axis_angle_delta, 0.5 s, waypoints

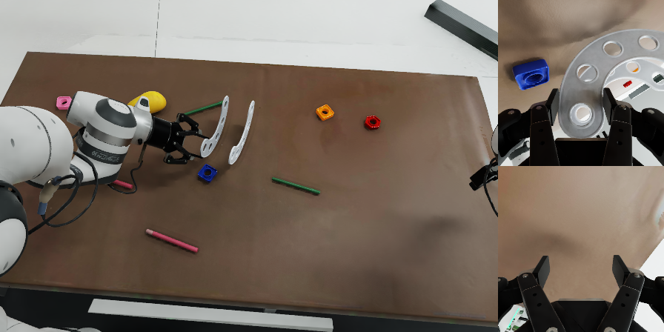R 436 -565 158, 0 0 -100, 42 -91 0, 76. L 538 151 77, 12 -77 -62, 85 -24 47, 53. Camera 14 -5 929, 48 2 -87, 6 -100 1

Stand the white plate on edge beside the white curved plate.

right position: 0.0 0.0 0.0; gripper: 7.7
left position: 0.6 0.0 -0.1; rotation: -0.84 -0.31 0.44 0.3; gripper: 1.2
